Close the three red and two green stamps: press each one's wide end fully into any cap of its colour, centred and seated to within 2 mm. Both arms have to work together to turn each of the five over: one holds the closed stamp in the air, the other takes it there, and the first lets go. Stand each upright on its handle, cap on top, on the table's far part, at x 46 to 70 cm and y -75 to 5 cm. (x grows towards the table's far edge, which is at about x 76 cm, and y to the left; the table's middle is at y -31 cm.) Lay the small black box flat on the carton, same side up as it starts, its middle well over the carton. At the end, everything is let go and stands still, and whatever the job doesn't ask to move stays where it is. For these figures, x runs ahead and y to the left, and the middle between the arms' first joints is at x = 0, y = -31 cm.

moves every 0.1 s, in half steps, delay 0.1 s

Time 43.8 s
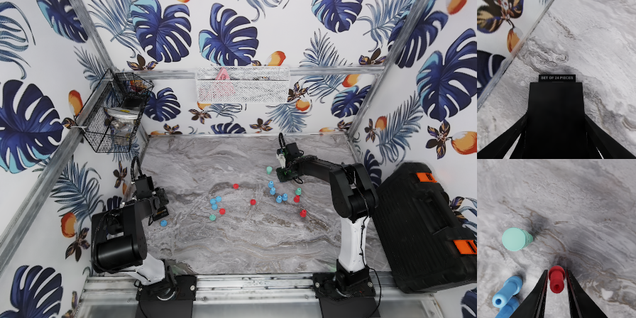C551 R547717398490592539596498529022 L403712366472580554588499547067

R500500500500500500495 L499502504502500502525
R500500500500500500495 L500502500502498502523
hold
R500500500500500500506
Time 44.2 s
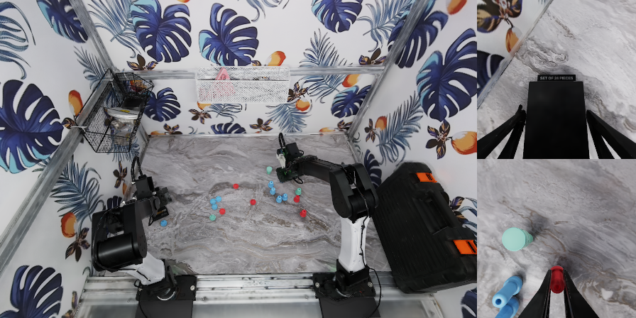C551 R547717398490592539596498529017 L403713366473580554589499546091

L501496504
L501496504
L501496504
hold
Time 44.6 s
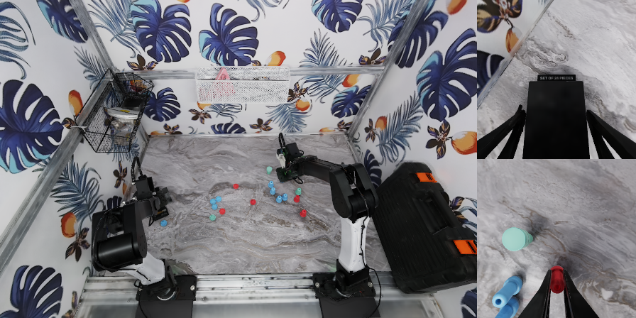C551 R547717398490592539596498529017 L403713366473579555589499546092

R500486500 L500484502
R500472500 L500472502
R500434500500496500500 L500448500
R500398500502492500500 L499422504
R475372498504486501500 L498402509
